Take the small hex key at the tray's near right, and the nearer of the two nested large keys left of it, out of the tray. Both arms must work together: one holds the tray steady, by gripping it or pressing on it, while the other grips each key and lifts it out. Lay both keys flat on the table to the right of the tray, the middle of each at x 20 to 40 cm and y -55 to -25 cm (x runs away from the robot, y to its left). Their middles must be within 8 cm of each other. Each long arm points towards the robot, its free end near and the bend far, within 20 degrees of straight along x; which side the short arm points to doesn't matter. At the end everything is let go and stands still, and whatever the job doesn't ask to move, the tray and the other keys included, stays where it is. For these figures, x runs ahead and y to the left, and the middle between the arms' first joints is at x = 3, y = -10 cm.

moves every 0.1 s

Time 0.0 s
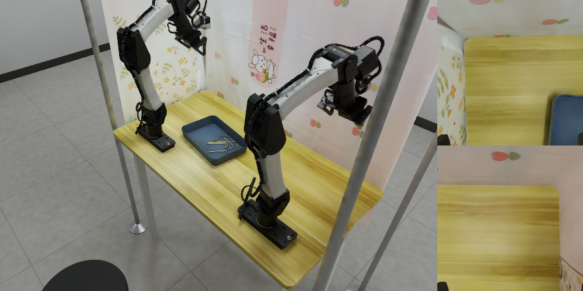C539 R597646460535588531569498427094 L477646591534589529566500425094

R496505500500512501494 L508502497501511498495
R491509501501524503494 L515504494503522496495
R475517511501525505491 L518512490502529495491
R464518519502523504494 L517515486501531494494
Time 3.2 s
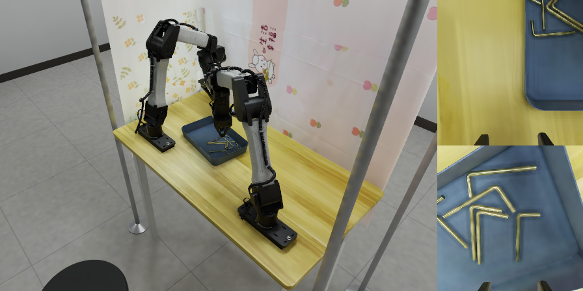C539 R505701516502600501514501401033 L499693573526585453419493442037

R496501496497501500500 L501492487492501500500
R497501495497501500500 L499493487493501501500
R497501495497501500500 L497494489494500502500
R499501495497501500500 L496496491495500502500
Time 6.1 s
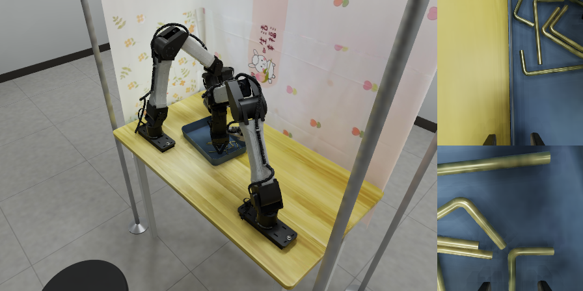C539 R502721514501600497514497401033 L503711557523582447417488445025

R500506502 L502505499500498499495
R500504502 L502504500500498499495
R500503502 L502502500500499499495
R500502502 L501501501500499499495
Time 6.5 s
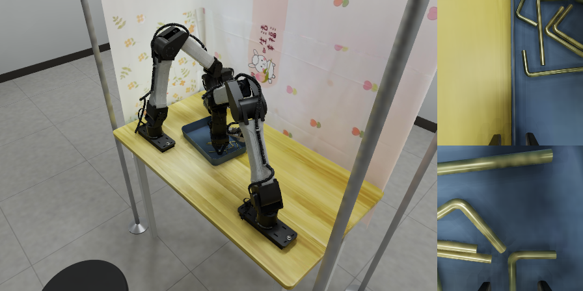C539 R502722514501600498513498401033 L504712556525582448418489444018

R500502502 L501500500500500499495
R500501502 L500500500500500500495
R500501502 L499500500500500500495
R501501501 L499500500500500500495
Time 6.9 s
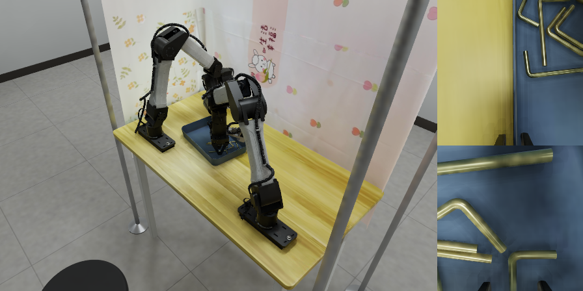C539 R502722514501600498513498401033 L504712556525581448418489444010

L499500500500500500495
L500500500500500500495
L500499500500500500495
hold
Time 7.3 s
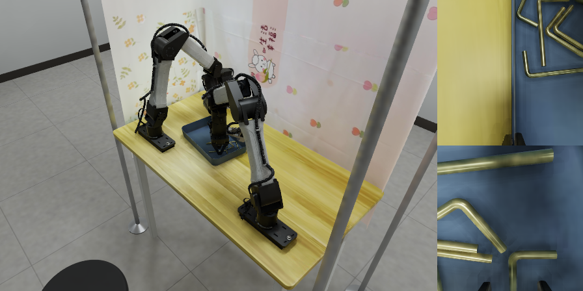C539 R502722514501600498513498401033 L504712556525581448418489444003

hold
hold
L500499501500500500509
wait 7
R501500501
R501499502
R501500502499500500467
R500500502500500500467
R501500499498500499487
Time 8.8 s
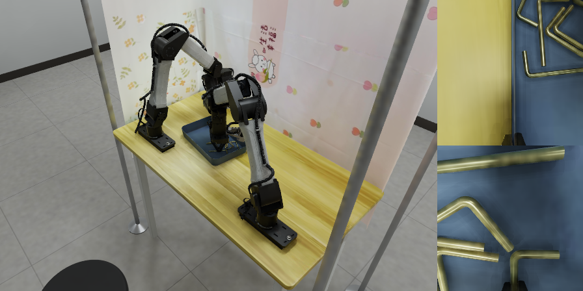C539 R502722515501600499513499401004 L504712556525581448418489444003

hold
hold
R501499499
R504493494496499498497
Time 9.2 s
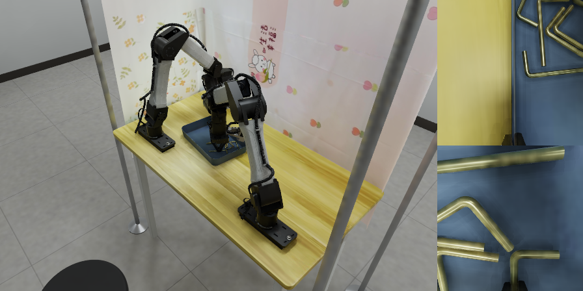C539 R502722515501600499513499401004 L504712556525581448418489444003

R506486488494499498497
R506472489495499498497
R506458492497499499497
R505451498501500500497
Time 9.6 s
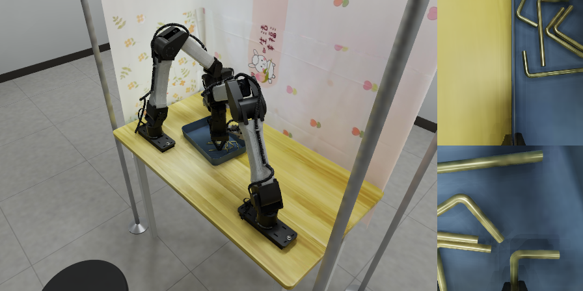C539 R502719514503600495513495401004 L504712556525581447418488444003

R506450500503500501497
R506458498503500501497
R505464498504499501497
R505470498503499501497
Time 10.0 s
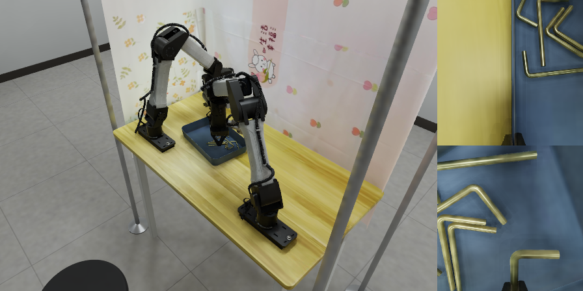C539 R502714514502600495513495401004 L504712556525581447418488444003

R505473498503499501497
R504474499503499501497
R504474500504499501497
R503476501504499502497
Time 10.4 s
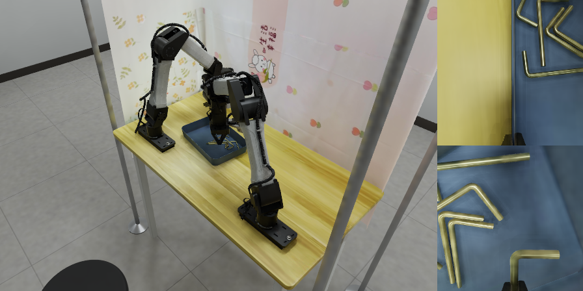C539 R502710513502600496513496401004 L504712556525581447418488444003

R503482501503499501497
R503492501
R501500500
R501504499
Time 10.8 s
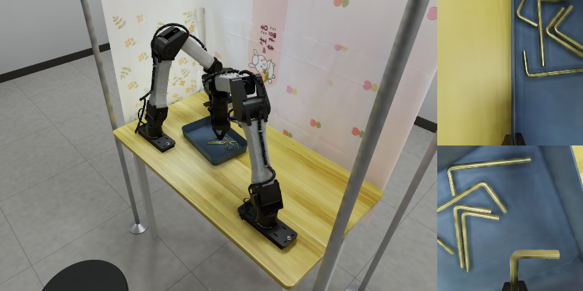C539 R503706514501600498514498401004 L504712556525581447418488444003

R500504499
R500503500
R500503500
R500503500
R500503500
R500503500
R500503500
R500503500
R509503497502491501497
R518503495503482501497
R536501482503478501497
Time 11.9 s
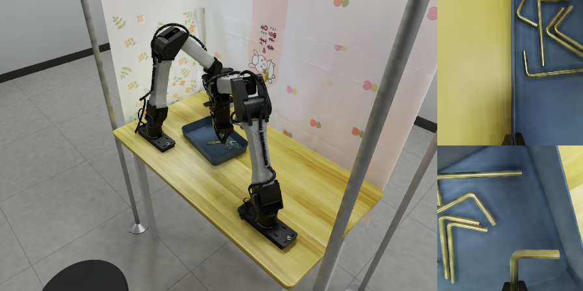C539 R507709511503600495522495403004 L504712556525581447418488444003

R547493477504477502497
R553488472505477502497
R554489471505477502497
R553493470505476502497
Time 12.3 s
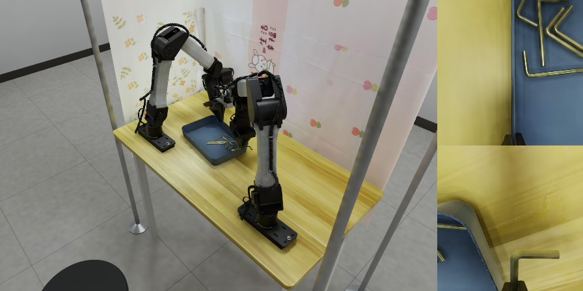C539 R526707499502600495539494408004 L504712556525581447418488444003

R553496469504475501497
R552497470504474501497
R552497471504473501497
R553498471504473501497
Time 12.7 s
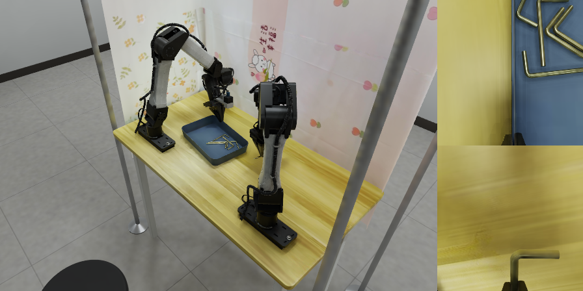C539 R545706487501600494555495417004 L504712556525581447418488444003

R554498472505473501497
R559498480508477498497
R562499488512481495497
R557512492512488494497
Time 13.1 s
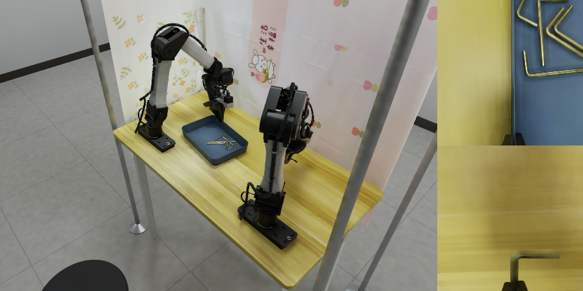C539 R565706478501600499565498424004 L504712556525581447418488444003

R549525492510494494497
R527536492505496497497
R511541494501496500497
R501536499500496501497
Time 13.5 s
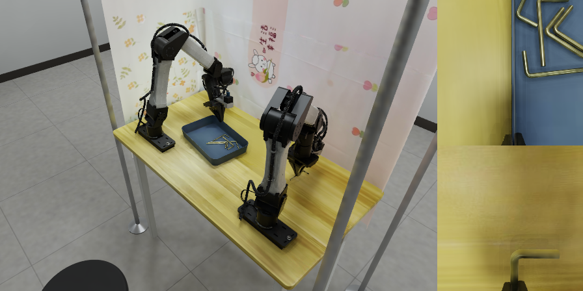C539 R573716472501600498566498425004 L504712556525581447418488444003

R499529502501497501497
R500518505502497500497
R500513506503498499497
R500510505
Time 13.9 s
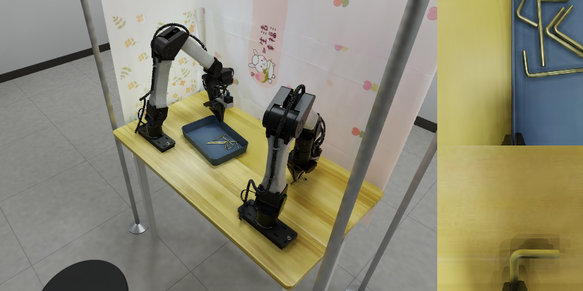C539 R572721471500600497568498427004 L504712556525581447418488444003

R499508504
R500506504
R500505504
R500505504
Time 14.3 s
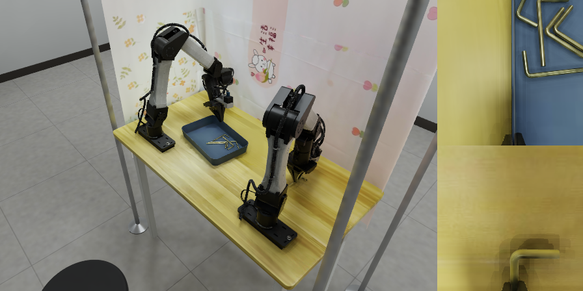C539 R572722471501600498568498427004 L504712556525581447418488444003

R499505504
R499505503
R499504502
R499502502
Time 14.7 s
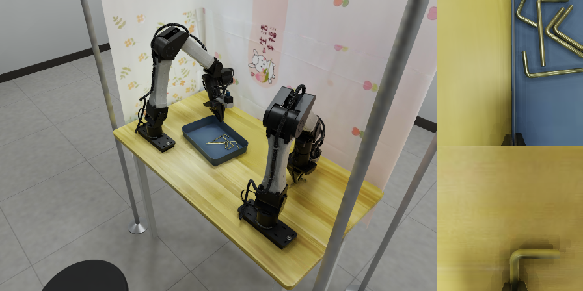C539 R572723471501600499568498427004 L504712556525581447418488444003

R500500502
hold
hold
hold
R499499500500500501514
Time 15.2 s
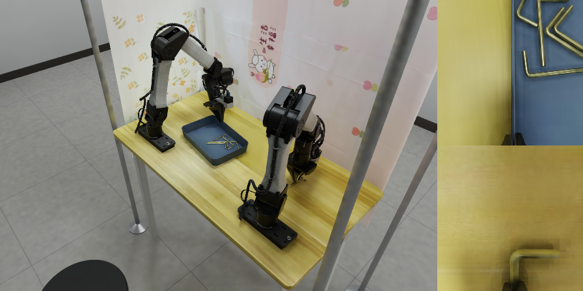C539 R573723472501600499568498427005 L504712556525581447418488444003

R499499500500500501513
R497486497498501502510
R495473494497502503500
R490455500498510502500
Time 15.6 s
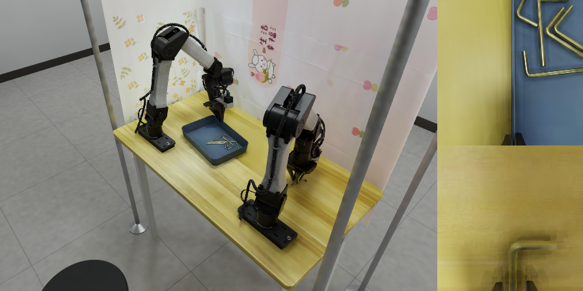C539 R572721471500600497568498427016 L504712556525581447418488444003

R487440509500518500500
R469448521502521499500
R452464526501521500500
R439483526498521502500
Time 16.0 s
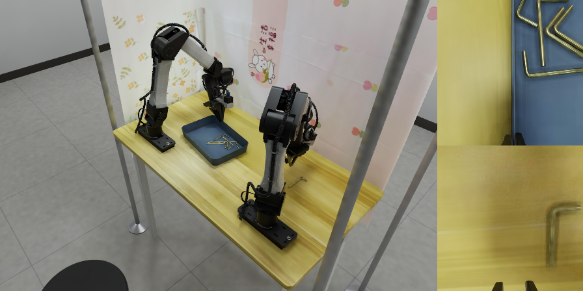C539 R563708480502600500560499420016 L504712556525581447418488444003

R438489527497523502500
R441492530498525501500
R441495531498525501500
R442495530497525501500
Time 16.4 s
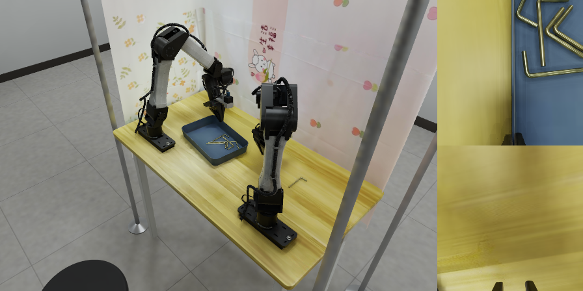C539 R542707491502600499550499413016 L504712556525581447418488444003

R443494531497525500500
R443494531497525500500
R443495528497524499500
R444496526496524499500
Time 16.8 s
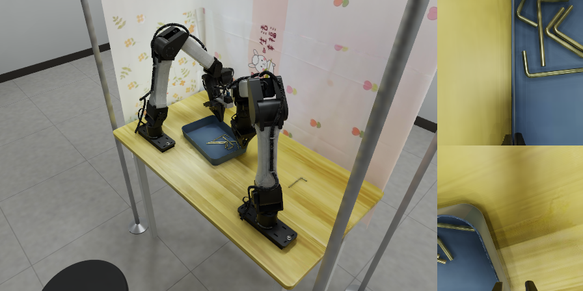C539 R522707504501600499536499407016 L504712556525581447418488444003

R445496524495523498500
R447496523494523497500
R448496521493523497500
R446497527496521498500
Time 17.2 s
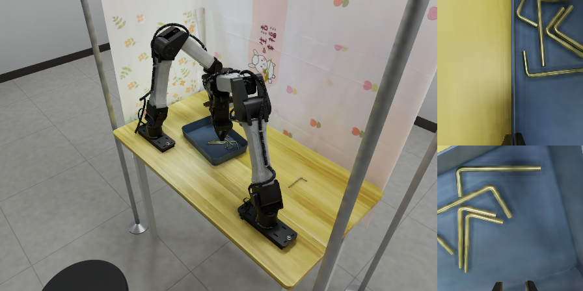C539 R502707516501600499521499402016 L504712556525581447418488444003

R443498534499519500500
R450510534501515501500
R459522531502512502500
R485534509497509499500
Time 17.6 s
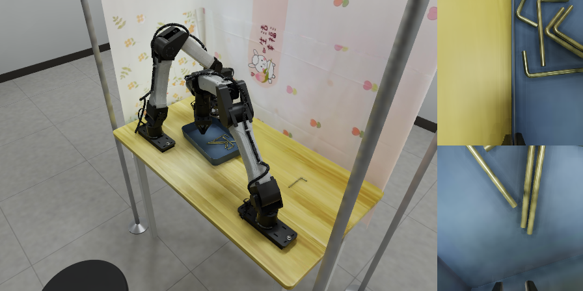C539 R485711530498600505511505401016 L504712556525581447418488444003

R502538496494507497500
R509530491494506497500
R508524493496505498500
R506518496497504499500
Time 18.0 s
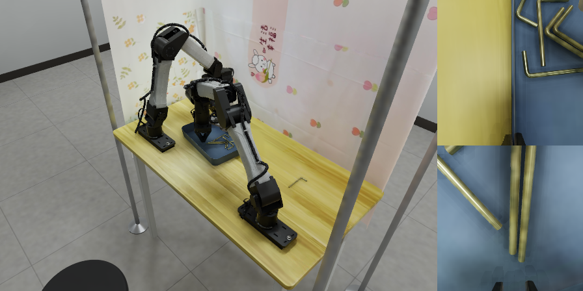C539 R485719527501600500509500400016 L504712556525581447418488444003

R506515496498504499500
R505510498498504499500
R505508498498504499500
R504505499499504499500
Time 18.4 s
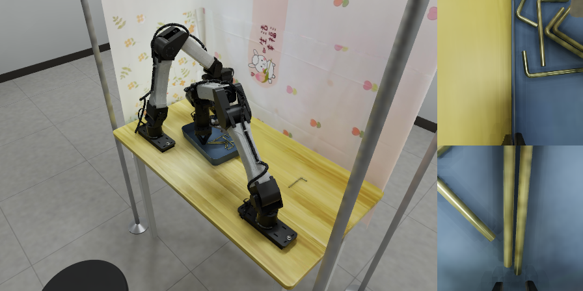C539 R486721527501600499509499400016 L504712556525581447418488444003

R504505499499504499500
R504505499498504499500
R505505498498504499500
R505504498498503499500
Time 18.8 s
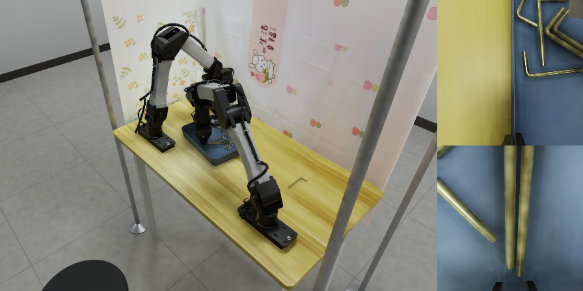C539 R486722527501600499507499400016 L504712556525581447418489444003

R504503498498502499500
R503503497
R501502497
R501501497
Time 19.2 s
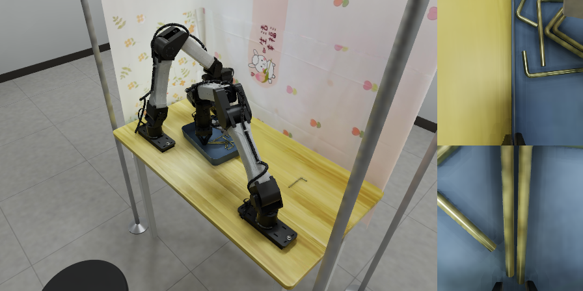C539 R487722527501600499505499400016 L504712556525581447418488444003

R501500497
R501500497
R501500497
R501500497
R501500497
R501500497
R501500498
R501500498
R501500498
R504500497
R507500497
R508500497
R509500497
R507500498
R506500499
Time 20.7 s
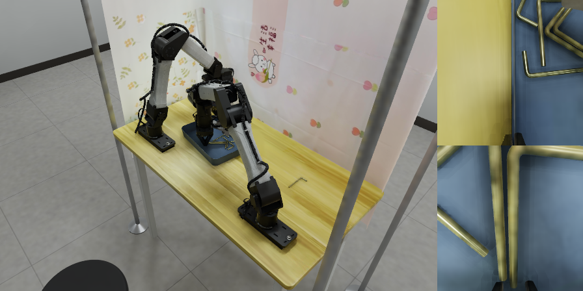C539 R488722526501600498505498400016 L504712556525581447418489444003

R505500500500500500495
R505500500500499500495
R504500500500499500486
R503500499500499500488
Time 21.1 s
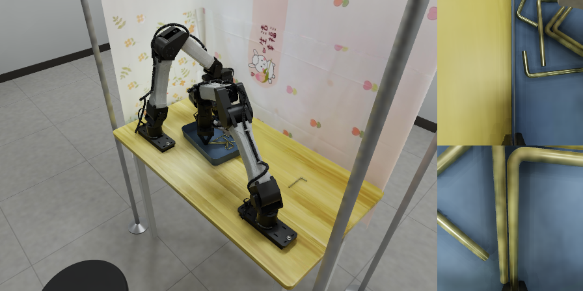C539 R488722526501600498504498400004 L504712556525581447418489444003

hold
hold
R503493494498499498500
R505486488495499497497
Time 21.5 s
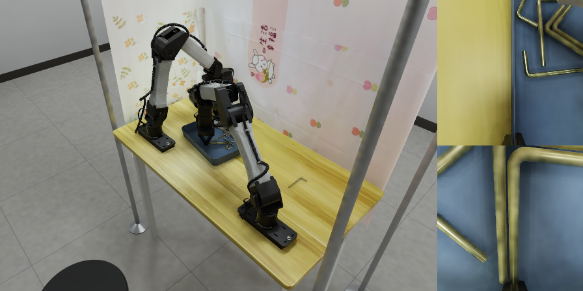C539 R489722525501600497505496400004 L504712556525581447418489444003

R505472489497499498497
R504458495
R500449508505500502497
R498443517510500504497
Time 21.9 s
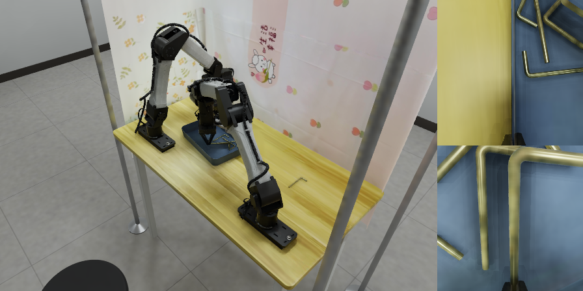C539 R491717522505599490505490401004 L504712556525581447418489444003

R497454515510500504497
R497463511509500503497
R495468511508499503497
R494470512509499503497
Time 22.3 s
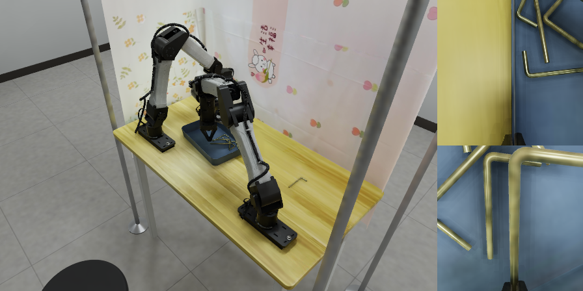C539 R492714522505599490504490401004 L504712556525581447418489444003

R493470513509499503497
R493472513509499503497
R494474512508499503497
R496481507506499502497
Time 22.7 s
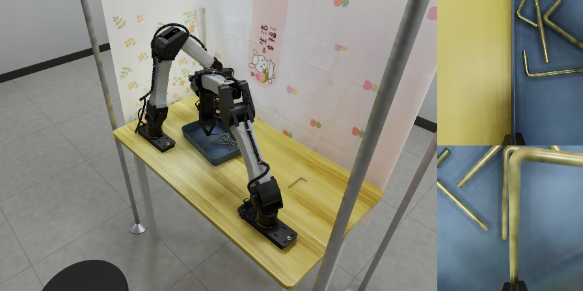C539 R491708525502600496505496400004 L504712556525581447418489444003

R498492503503500501497
hold
R500505500
R500505500
R500505500
R500505500
R500505500
R500505500
R500505500
R500505500
R500505500
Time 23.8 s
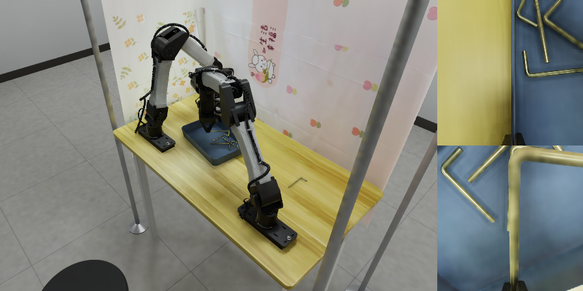C539 R491706525501600498505498400004 L504712556525581447418489444003

R500504500
R500503501
R499503501
R499502502
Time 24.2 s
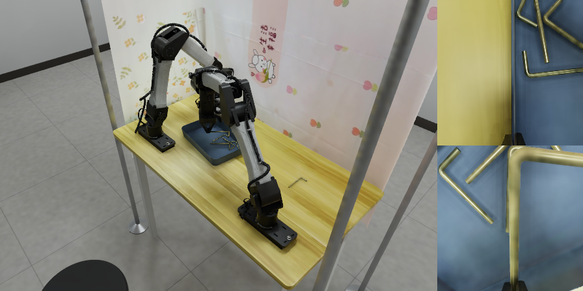C539 R491706525501600498505498400004 L504712556525581447418489444003

R499502501
R500502501
R500502501
R500502500
R500502500
R500502500
R500502500
R500502500
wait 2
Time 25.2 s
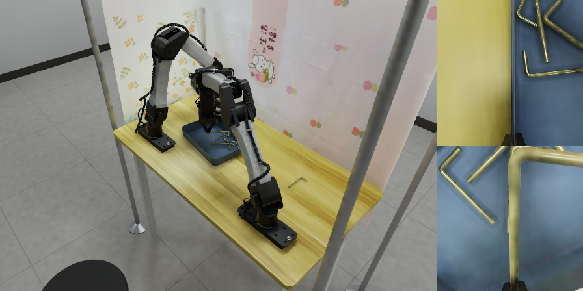C539 R491707525501600498505498400004 L504712556525581447418489444003

hold
hold
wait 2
R507499501504490501497
R514498501508481502497
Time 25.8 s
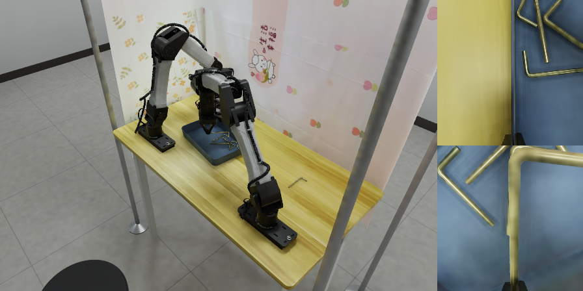C539 R492710524502600496508496400004 L504712556525581447418489444003

R533496485507476502497
R547480477508475503497
R556469473509476503497
R556470472509475503497
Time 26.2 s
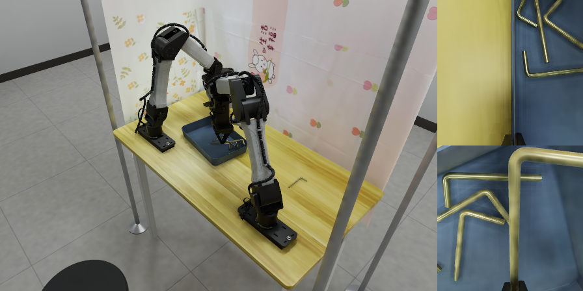C539 R508711513503600495527494404004 L504712556525581447418489444003

R555478468507473502497
R555485465505472501497
R556487464505472501497
R556486464505472502497
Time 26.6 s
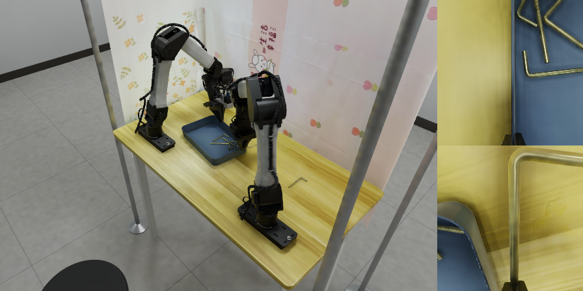C539 R527709499502600494546493411004 L504712556525581447418489444003

R556486464505471502497
R555487464505470501497
R556489473509473499497
R558491481513476498497
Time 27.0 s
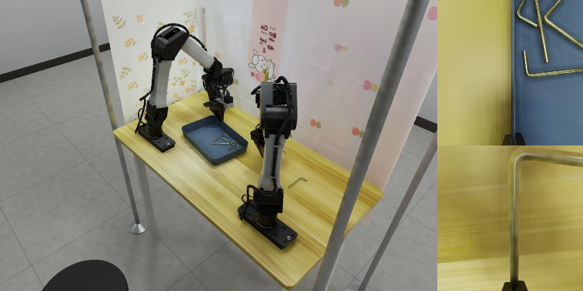C539 R546707487501600495562496422004 L504712556525581447418489444003

R555503487514485497497
R550515490513491496497
R529529489507494497497
R512536490503494499497
